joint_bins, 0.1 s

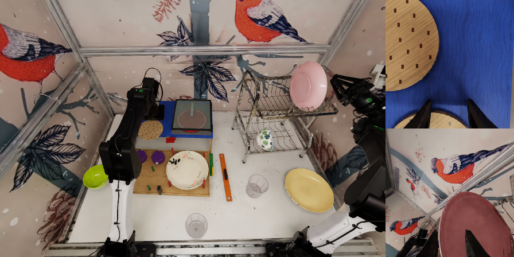R joints -35 103 86 47 -66 76, 464 -441 439, 82 54 20, 49 -47 -74, 31. L joints -8 135 140 -70 -2 -6, 544 239 177, 42 0 -91, -2 -100 -1, 44. Camera -48 61 797, 64 0 -77, -1 -100 -1

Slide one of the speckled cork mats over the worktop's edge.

128 128 128 128 128 128 89 128 126 133 125 127 128 125
